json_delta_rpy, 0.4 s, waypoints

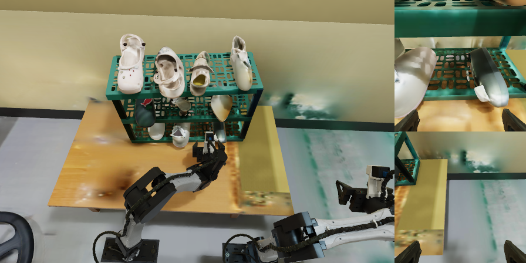R 185 -510 318, 83 -3 -55, -2 -100 3, 93. L 426 -54 131, 95 5 -31, 5 -100 0, 93. Camera -89 -14 998, 55 1 -83, 4 -100 2

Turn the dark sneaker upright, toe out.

{"right": {"position": {"x": 0.0, "y": 0.1, "z": 0.0}}, "left": {"position": {"x": 5.5, "y": -62.9, "z": -53.4}, "rotation": {"roll": 1.3, "pitch": -8.6, "yaw": 0.9}}}
